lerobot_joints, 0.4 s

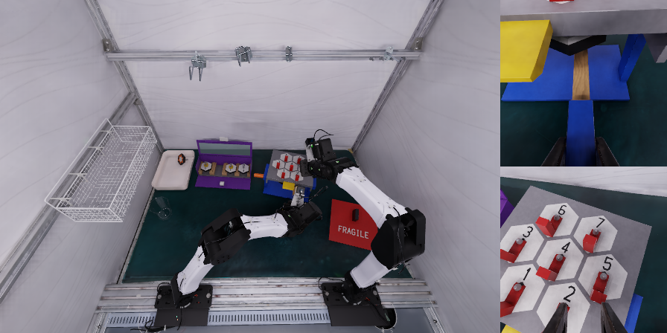R joints 18 94 85 -37 5 7, 439 -181 229, 67 12 -73, 13 -99 -4, 29. L joints -65 125 88 -9 -42 -32, 331 -137 102, 83 -18 -53, -24 -97 -5, 21. Camera -133 64 887, 66 -1 -75, -2 -100 0
{"right_j1.pos": 18.0, "right_j2.pos": 94.1, "right_j3.pos": 84.6, "right_j4.pos": -37.5, "right_j5.pos": 5.0, "right_j6.pos": 6.7, "right_grip.pos": 31, "left_j1.pos": -65.2, "left_j2.pos": 125.0, "left_j3.pos": 88.1, "left_j4.pos": -9.2, "left_j5.pos": -42.4, "left_j6.pos": -31.7, "left_grip.pos": 22}

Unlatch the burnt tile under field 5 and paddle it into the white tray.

{"right_j1.pos": 17.9, "right_j2.pos": 91.0, "right_j3.pos": 81.6, "right_j4.pos": -34.5, "right_j5.pos": 7.8, "right_j6.pos": 7.1, "right_grip.pos": 30, "left_j1.pos": -65.1, "left_j2.pos": 125.0, "left_j3.pos": 88.5, "left_j4.pos": -9.4, "left_j5.pos": -41.7, "left_j6.pos": -31.6, "left_grip.pos": 10}
